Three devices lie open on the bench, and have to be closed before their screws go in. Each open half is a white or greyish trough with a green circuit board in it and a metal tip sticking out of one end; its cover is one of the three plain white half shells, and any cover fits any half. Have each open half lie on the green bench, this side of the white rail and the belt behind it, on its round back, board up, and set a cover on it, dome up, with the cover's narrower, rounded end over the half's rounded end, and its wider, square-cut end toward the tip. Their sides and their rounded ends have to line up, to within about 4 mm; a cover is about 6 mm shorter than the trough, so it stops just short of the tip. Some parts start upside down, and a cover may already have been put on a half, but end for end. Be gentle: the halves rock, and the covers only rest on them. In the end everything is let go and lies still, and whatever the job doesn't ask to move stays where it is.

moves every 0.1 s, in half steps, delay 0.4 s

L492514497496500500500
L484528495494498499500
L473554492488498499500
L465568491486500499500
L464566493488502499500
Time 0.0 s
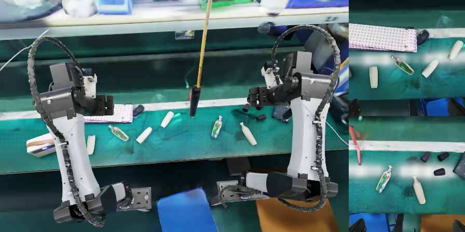C561 R578649347497589545600499508093 L432645336497587549600500505093

L464564495488502499489
L464566497490504499489
L462572499488504497494
L472554502490504497500
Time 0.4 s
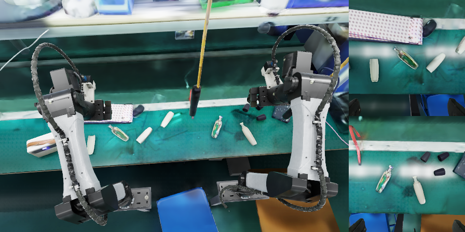C561 R578649347497589545600499508093 L426656333497592540600500509093

L472554504490504497481
L470558501490504497481
L462574495486502497489
L472560496488504497500
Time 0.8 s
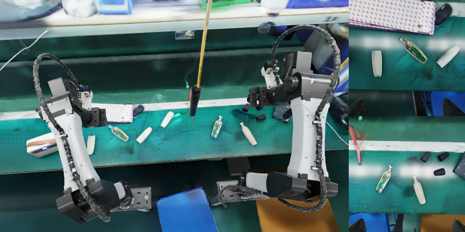C561 R578649347497589545600499508093 L420667331497595531599500511083

L470558497490504499493
L466560495488502501493
L459576490484500499500
L466562493486502499500
